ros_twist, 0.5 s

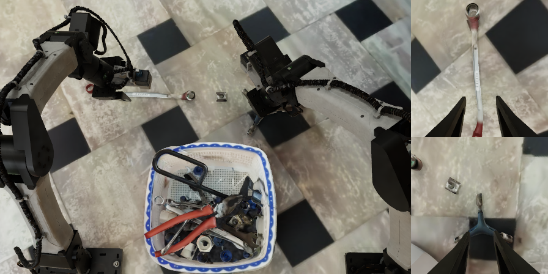R 387 -77 61, 27 17 -95, 54 -84 0, 40. L 424 265 61, 9 -35 -93, -98 11 -13, 49. Camera -10 3 884, 35 7 -94, 2 -100 -6

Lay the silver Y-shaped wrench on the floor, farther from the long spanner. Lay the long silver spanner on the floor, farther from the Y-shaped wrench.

right_twist: {linear: {x: 0.002, y: 0.001, z: 0.000}, angular: {x: 0.00, y: -0.01, z: 0.01}}
right_gripper: {position: 0.040}
left_twist: {linear: {x: 0.000, y: 0.000, z: 0.000}, angular: {x: 0.00, y: 0.00, z: 0.00}}
left_gripper: {position: 0.049}
